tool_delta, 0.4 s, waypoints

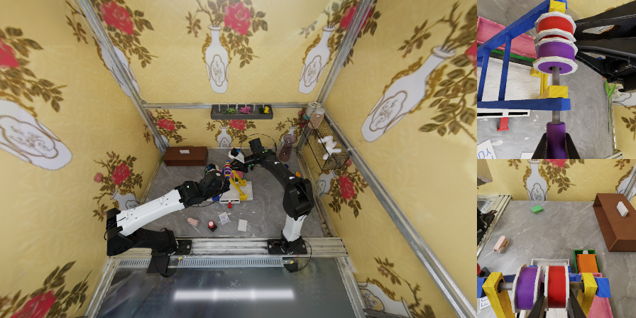R -45 636 485, -90 44 -1, -2 0 100, 20. L -63 636 377, 43 65 63, 82 -58 4, 15. Camera 893, 0 76 65, 100 1 0

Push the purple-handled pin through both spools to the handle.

R499501500500499501480 L502500503500500501485
